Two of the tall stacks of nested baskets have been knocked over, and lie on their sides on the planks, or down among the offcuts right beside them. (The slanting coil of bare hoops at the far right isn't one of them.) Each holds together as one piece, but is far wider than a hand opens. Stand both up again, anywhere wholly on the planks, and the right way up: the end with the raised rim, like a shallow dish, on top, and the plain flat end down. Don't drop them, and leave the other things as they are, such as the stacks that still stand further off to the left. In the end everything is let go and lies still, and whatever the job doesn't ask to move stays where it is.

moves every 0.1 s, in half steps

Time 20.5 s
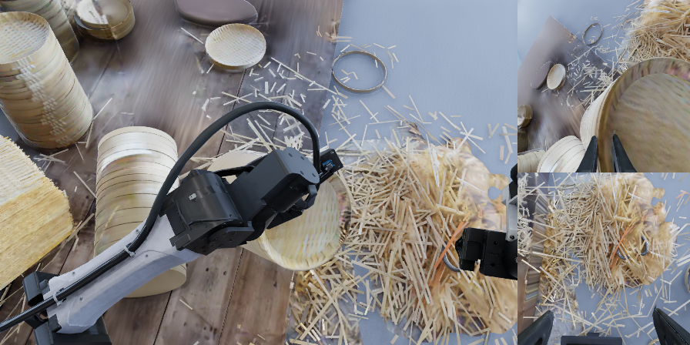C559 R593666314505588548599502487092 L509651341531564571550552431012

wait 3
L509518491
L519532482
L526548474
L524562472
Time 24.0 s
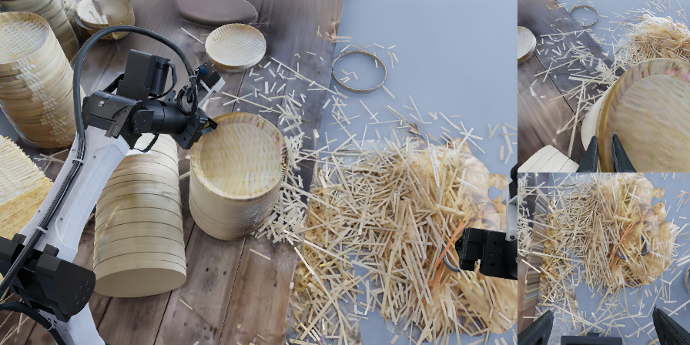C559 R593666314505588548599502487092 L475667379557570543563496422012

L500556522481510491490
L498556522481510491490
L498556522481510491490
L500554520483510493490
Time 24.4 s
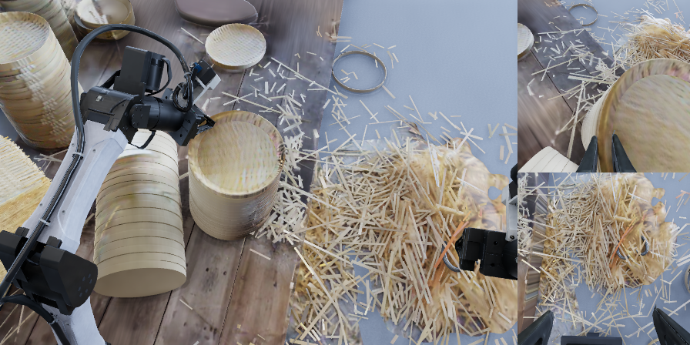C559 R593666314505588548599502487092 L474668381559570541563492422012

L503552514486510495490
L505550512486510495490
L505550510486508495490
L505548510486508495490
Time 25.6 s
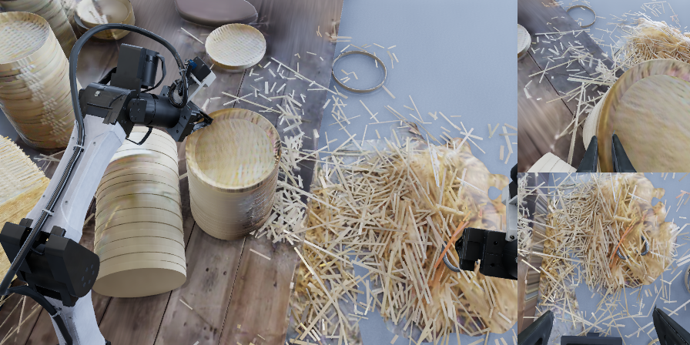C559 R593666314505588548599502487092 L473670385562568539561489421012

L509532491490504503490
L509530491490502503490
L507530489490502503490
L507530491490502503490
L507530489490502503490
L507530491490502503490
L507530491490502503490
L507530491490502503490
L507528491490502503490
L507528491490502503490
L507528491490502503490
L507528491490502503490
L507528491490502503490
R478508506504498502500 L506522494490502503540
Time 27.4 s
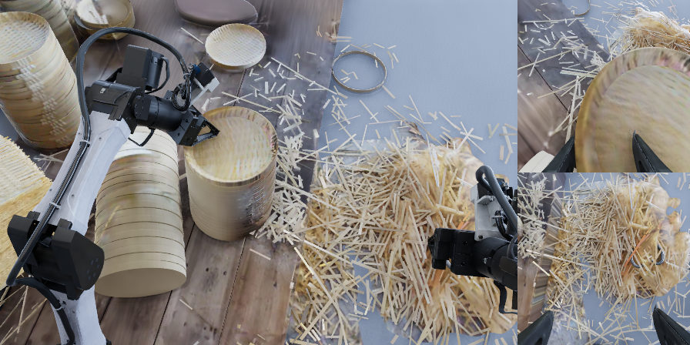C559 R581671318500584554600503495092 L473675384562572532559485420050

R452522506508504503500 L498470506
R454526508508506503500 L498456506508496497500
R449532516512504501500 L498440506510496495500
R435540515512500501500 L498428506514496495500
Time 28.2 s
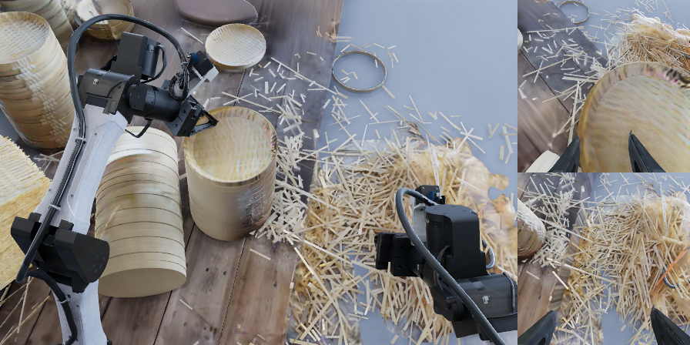C559 R561681325495577564600505502088 L473666384563570533557487419043

R460532507508504499500 L484436505514494495500
R462532507510504497500 L456446508512492497492
R455532516516502497500 L429458510510490501492
R441542515518500497500 L407456512512488503500
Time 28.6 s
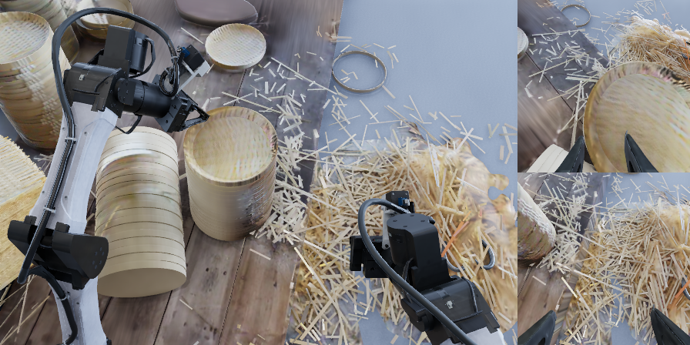C559 R551687328493572569600504506088 L468662383563570535558488419035

R464532507510504495500 L427458514514490503500
R464534507510504495500 L430470508510492505492
R455536514516502495500 L426482504509494507492
R439552513515500493500 L408490507507492509500
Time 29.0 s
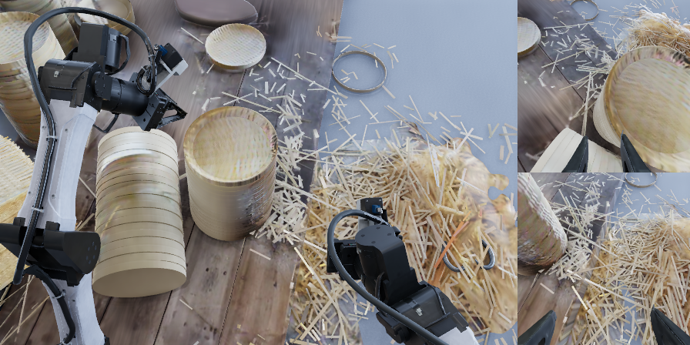C559 R542691330490565575599503510088 L458662383559572536560490420027

R464544505509504491500 L427486510509492507500
R464542505511504491495 L428492508507494509492
R454538508517504493495 L426498502505494512492
R440548507519502492500 L410504505505492514500
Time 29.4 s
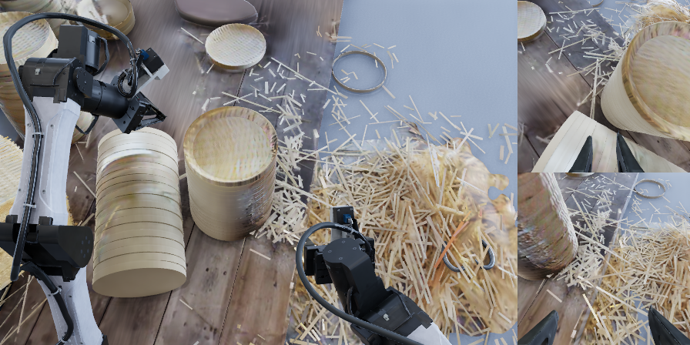C559 R531697332489558581599500513083 L447665383556576534561491421020

R466544501511504491500 L428496506507492511500
R468540501513506491500 L428506502503494514493
R456534504521506492500 L426518500499494514493
R440546501523504490500 L410524503499492518500
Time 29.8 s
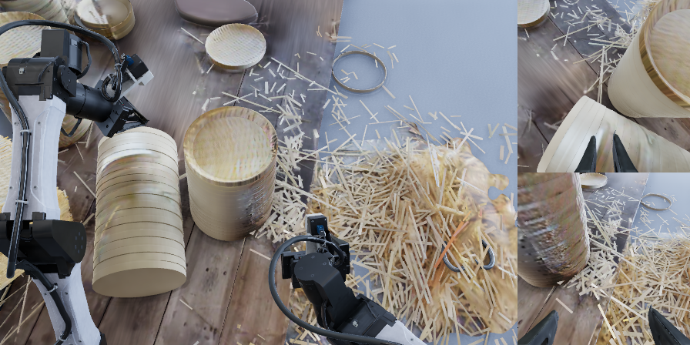C559 R521702334488548587599498515083 L438669383552579532561492421013

R468544497513506489500 L426512502501492516500
R470542498515508489500 L428522498497494516494
R458534501521506492500 L425530496495494516494
R442548499523504490500 L413538497493492519500
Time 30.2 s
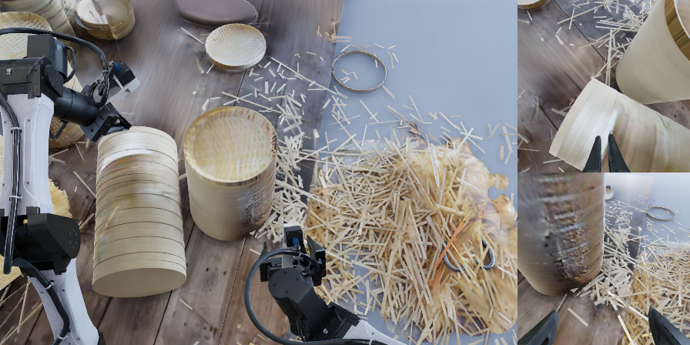C559 R511707335487538592599497515083 L429675383547583530561493421005

R469546494513506487500 L429528496495492516500
R472544498513508489500 L433536493493494517500
R460536505520508496500 L431542491491496517500
R446546504520506496500 L421548490491494519500
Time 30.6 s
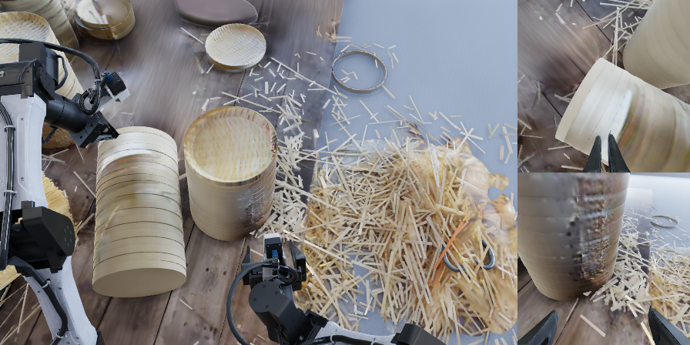C559 R503714335488529595599495514083 L421682382543587525561493421005

R460538503513504493500 L431538491493494517500
R463518511514506499500 L441532493495494516500
R461504515516506505500 L450524496497494514500
R459508513514504505500 L450524496497494514500
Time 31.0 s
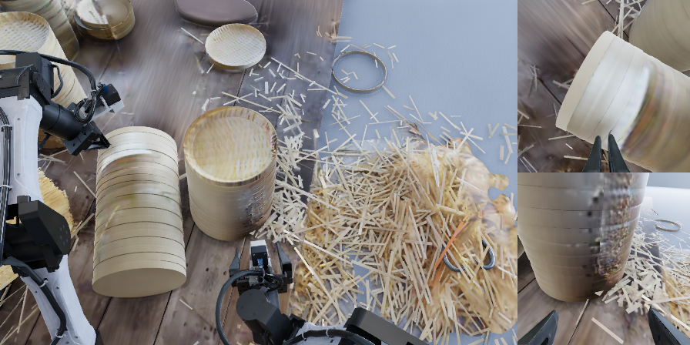C559 R497720337489523597599495512083 L415688381538590520560493420005

R467514509510502501500 L452520496497492514500
R473508508508502503500 L456520496497492512500
R475502508508502503500 L460516497499492510500
R474500506508502503500 L462512497499492510500
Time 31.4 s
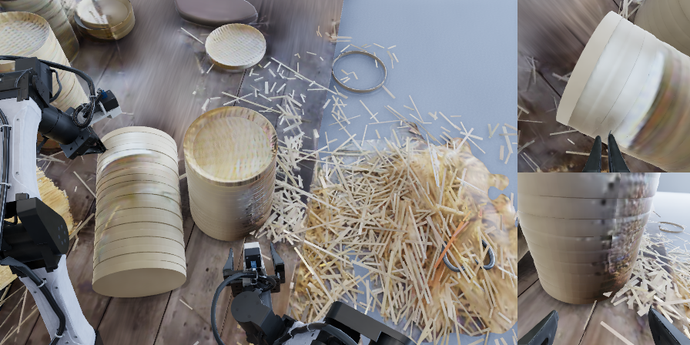C559 R494722338489519597599496512083 L412692380536592518560493420005

R474502506506502504500 L462510497499492510500
R476502504506502504500 L464508499499492510500
R476502504506502504500 L464510499499490508500
R480500504506502504500 L466506499499490508500
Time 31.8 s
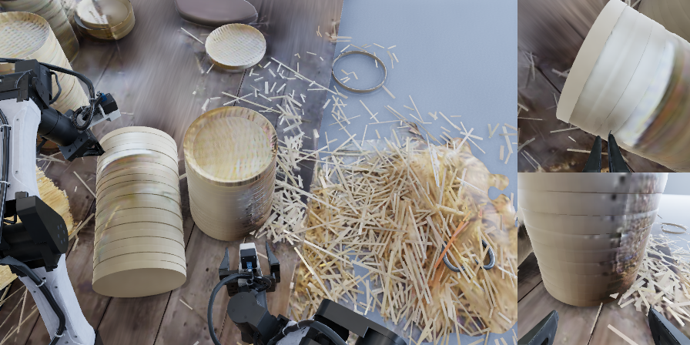C559 R491724339489517598599497512083 L411694380534593517559493420005

R486498501 L470502498500490506500
R488494501 L472498498500490506500
R490494501 L474496498500490506500
R488494501 L474494498502490506500
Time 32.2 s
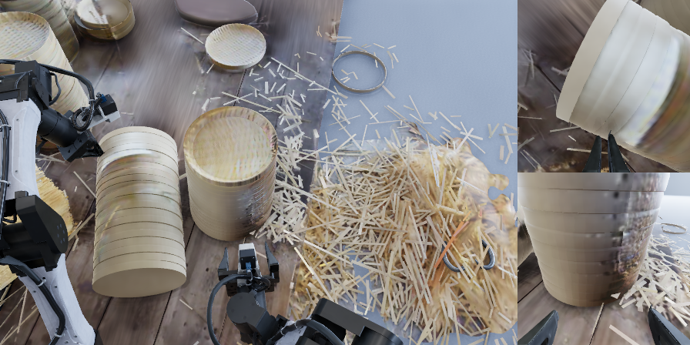C559 R491724339489516598599497512083 L410695380533593517559493420005

R488494501 L474494498502490506500
R492496499 L480494498500492506500
R496498500 L488486497502494504500
L496486500
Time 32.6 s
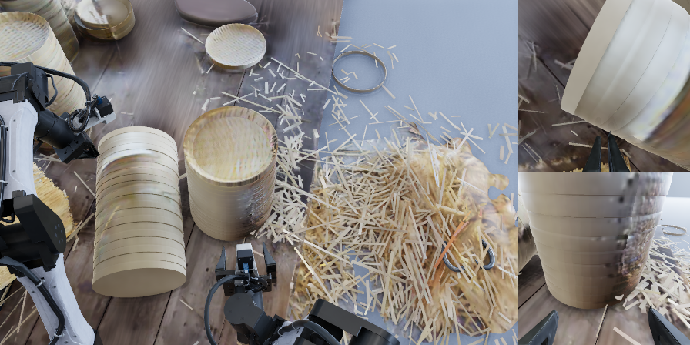C559 R490723339489515598599498511083 L407696380531594517561494421005

L498484500
L500484500
L500486500
L500486500
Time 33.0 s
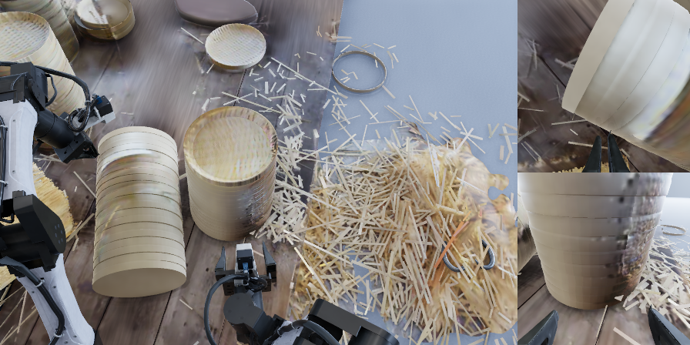C559 R490723339489515598599498511083 L407696380531594517562494422005

L500486500
L500492500
hold
hold
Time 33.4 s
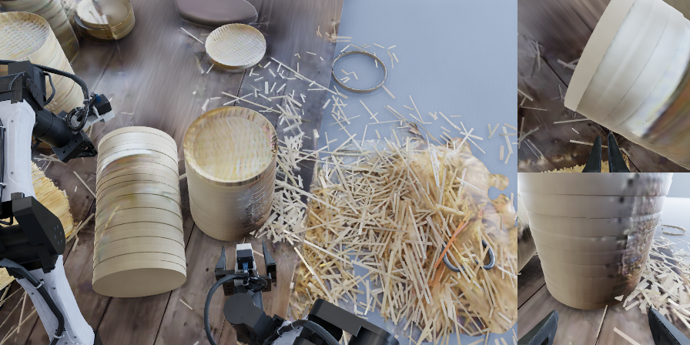C559 R490723339489515598599498511083 L407694380530594518563495422005

hold
R489500515
R480500530
R479500544
R482504550
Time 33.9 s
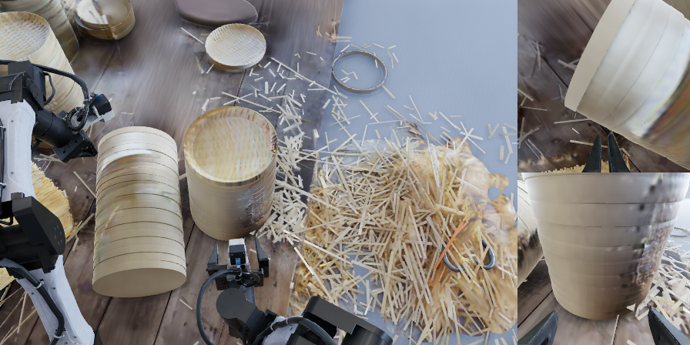C559 R485722342489514598599499511083 L407694380530594518563495422005

R495506559
R505508568
R514508577
R517510587496496496500
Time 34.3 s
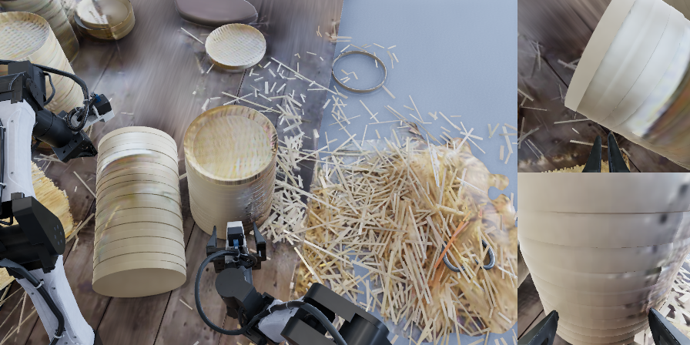C559 R485722351489513599599500511083 L407694380530594518563495422005

R515510565496496496500
R522510572496498496500
R526514578496498494500
R525514566
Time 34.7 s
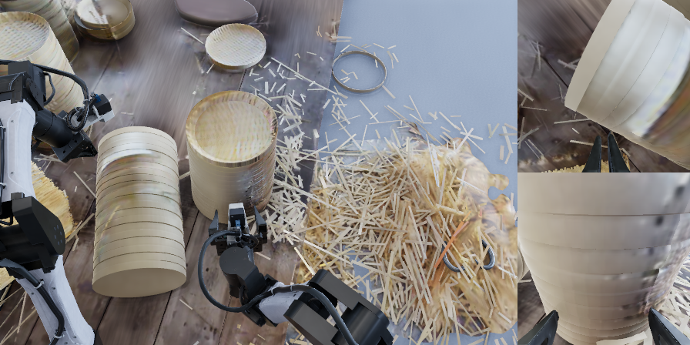C559 R485722361488514598599500512083 L407694380530594518563495422005

R528512574
R529514582
R528514568
R532514574
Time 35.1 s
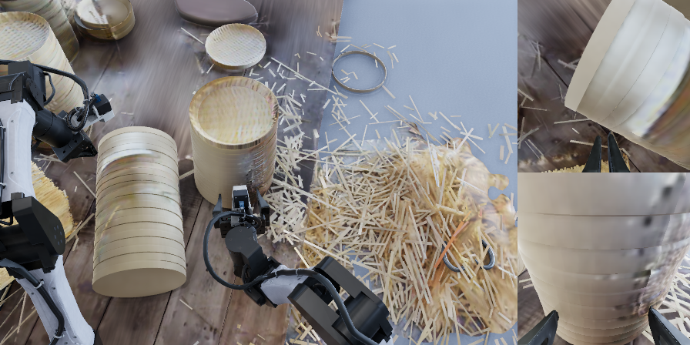C559 R486722372487514598599500513083 L407694380530594518563495422005

R532514580
R531514566
R538514573
R539514583
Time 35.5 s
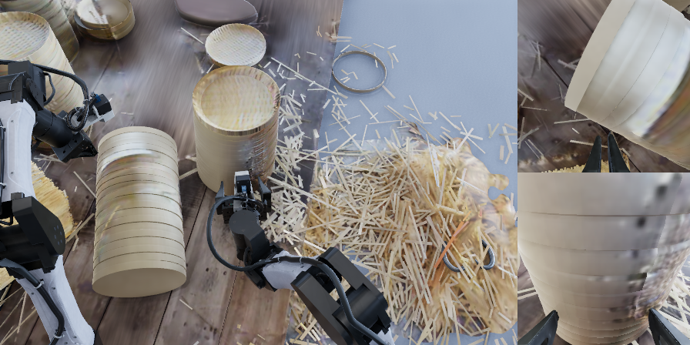C559 R487722382486514598599500514083 L407694380530594518563495422005

R536514567
R542514573
R538514579
R536516567
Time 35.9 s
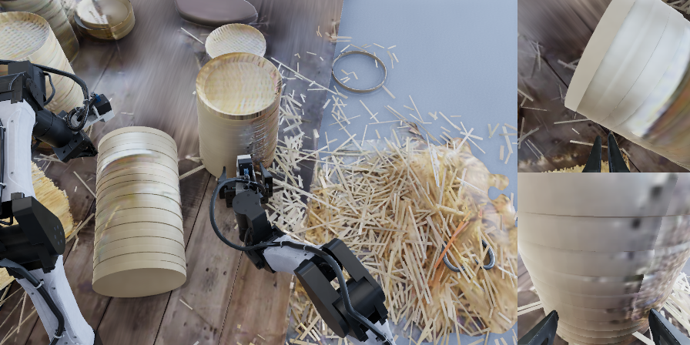C559 R488722391486514598599499514083 L407694380530593518563495422005

R541516567
R539518563496504496500
R539518563
R540518553496504496500
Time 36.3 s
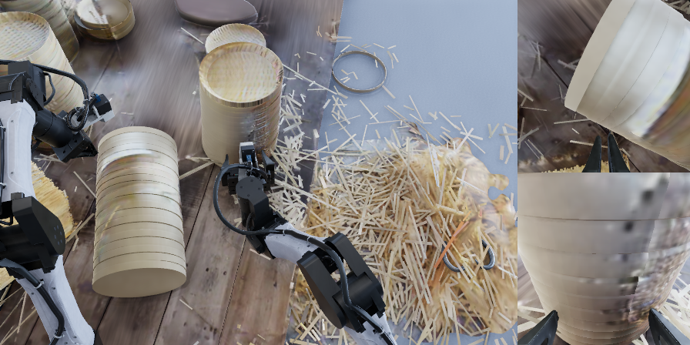C559 R490722400486514598599500514083 L407694380530593518563495422005

R540520545496504496500
R539520541496504496500
R539520539496504496500
R539522537496504496500
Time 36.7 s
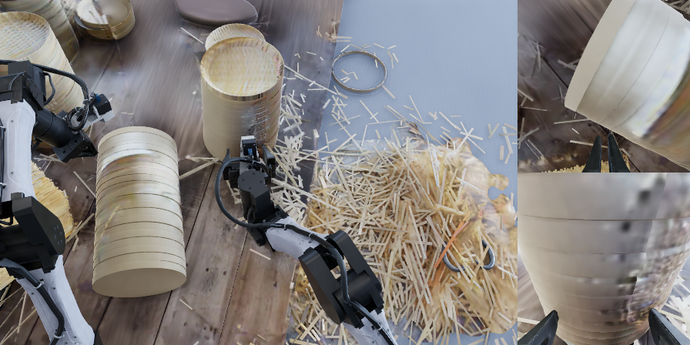C559 R490722404486513598599500514083 L407694380530593518563495422005

R539522537496504496500
R539522535494504496500
R541522535494506496500
R538522529494506496500
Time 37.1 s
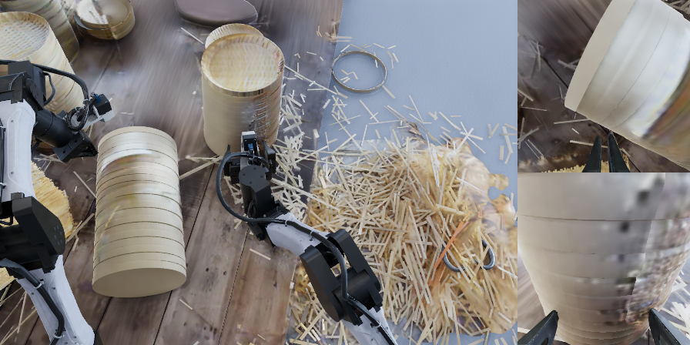C559 R490722407486514598599499514083 L407694380530593518563495422005

R538522525496506496500
R538522521496506496500
R540522519496506496500
R539522517494506498500
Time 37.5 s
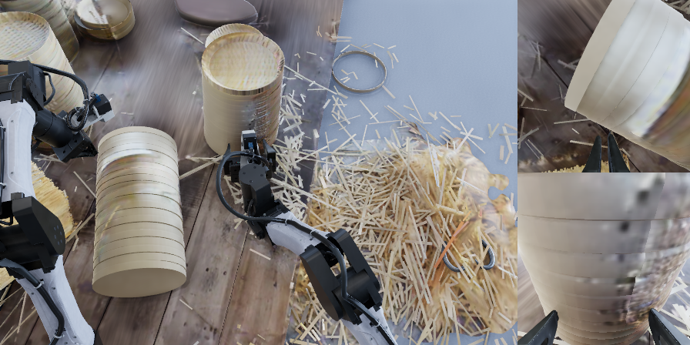C559 R490722408486514598599499514083 L407694380530593518563495422005

R539522517494506496500
R537522515496506498500
R533520513496506498500
R525518508496506498500
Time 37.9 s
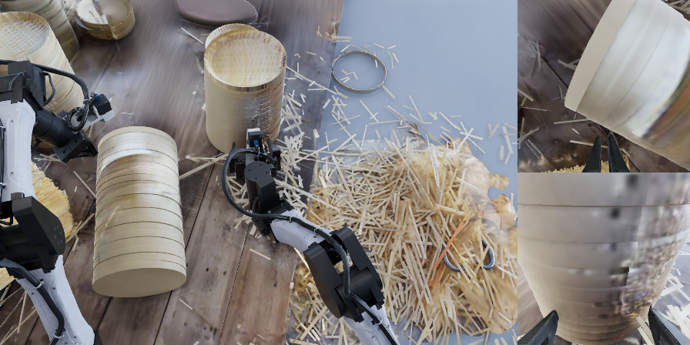C559 R494724410487515598599499514083 L407694380530593518563495422005

R512512501
R500502496
R492498495
R492498495
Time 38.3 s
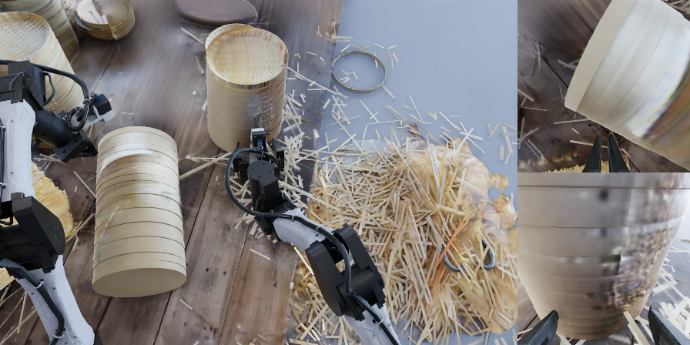C559 R496725411489516598599499512083 L407694380530593518563495422005

R492498495
R492498495
R494498494
R492498495
R492498497
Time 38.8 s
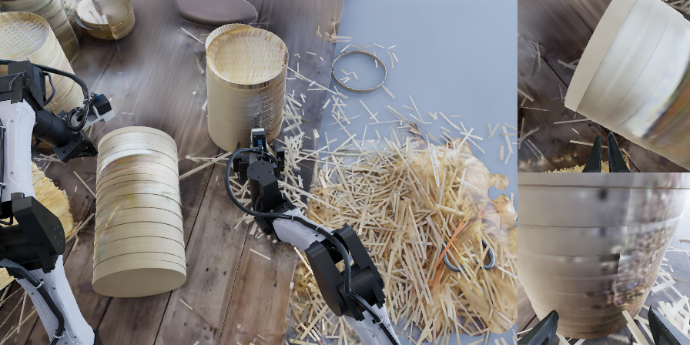C559 R497725410490516598599498511083 L407694380530593518563495422005

R492498497
R492498497
R492498497
R494498498
R496498498
hold
R498498478500496500491
R501498458500494498491
